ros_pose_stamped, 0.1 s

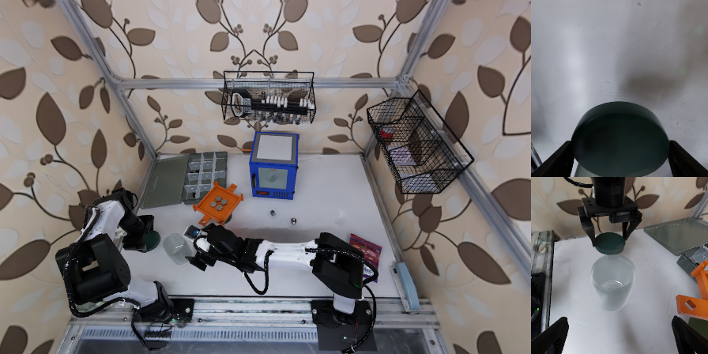R 173 188 160, 31 84 -44, 95 -32 4, 94. L 222 405 84, -2 -2 -100, 100 5 -2, 82. Camera -127 -61 895, 63 2 -78, 1 -100 -2
right_pose: {position: {x: 0.1730, y: 0.1877, z: 0.1598}, orientation: {x: -0.683, y: -0.503, z: -0.441, w: 0.293}}
right_gripper: {position: 0.0936}
left_pose: {position: {x: 0.2219, y: 0.4051, z: 0.0843}, orientation: {x: -0.688, y: -0.726, z: 0.016, w: 0.001}}
left_gripper: {position: 0.0822}

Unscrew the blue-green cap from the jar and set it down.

right_pose: {position: {x: 0.2037, y: 0.1819, z: 0.1893}, orientation: {x: -0.701, y: -0.511, z: -0.436, w: 0.240}}
right_gripper: {position: 0.0940}
left_pose: {position: {x: 0.2230, y: 0.4099, z: 0.0468}, orientation: {x: -0.688, y: -0.726, z: 0.011, w: 0.003}}
left_gripper: {position: 0.0413}
